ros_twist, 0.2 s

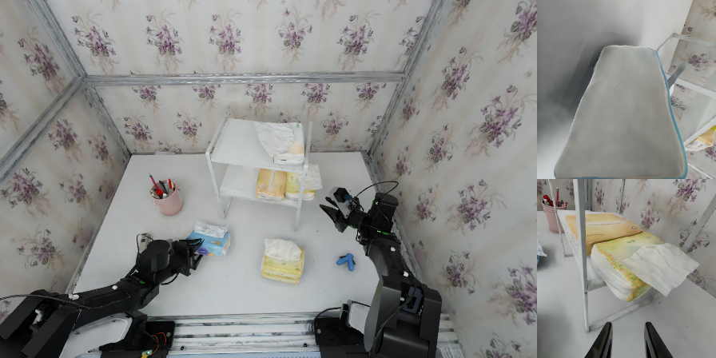R 331 -261 189, 71 65 -28, 71 -67 21, 29. L 249 153 63, 71 -52 -47, 52 -7 85, 40. Camera -133 -61 870, 64 -2 -77, -2 -100 1

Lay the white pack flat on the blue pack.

right_twist: {linear: {x: 0.139, y: -0.072, z: -0.025}, angular: {x: 0.27, y: 0.34, z: 0.08}}
right_gripper: {position: 0.018}
left_twist: {linear: {x: -0.001, y: -0.001, z: 0.000}, angular: {x: 0.00, y: 0.00, z: 0.00}}
left_gripper: {position: 0.034}
